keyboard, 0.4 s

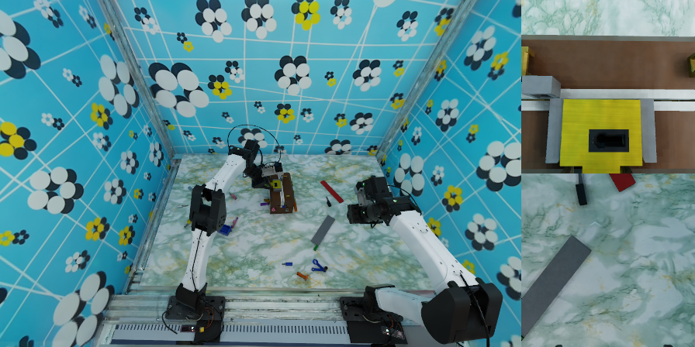R 356 723 396, 1 91 41, 100 -1 0, 57. L 33 759 574, 60 80 2, 3 1 -100, 29. Camera 883, -1 77 64, 100 1 0

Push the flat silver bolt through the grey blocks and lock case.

R> d10 f2 w27 i2 e1 x1 L> a20 r30 w9 k1 q5 j2 x1
